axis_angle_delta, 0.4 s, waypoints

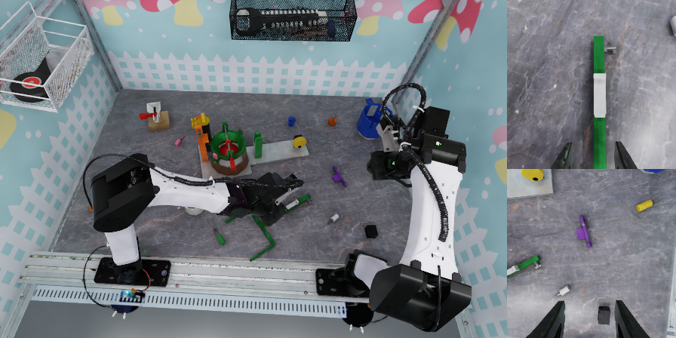R 237 -336 230, 49 8 -87, 14 -99 -1, 41. L 198 -96 58, 37 -49 -79, -80 -59 -1, 33. Camera -198 -32 845, 56 2 -83, 5 -100 1

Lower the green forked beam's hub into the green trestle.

right position: 0.0 0.0 0.0; gripper: 4.1
left position: 1.3 -3.3 -3.7; rotation: -0.18 0.61 -0.77 2.0; gripper: 3.3
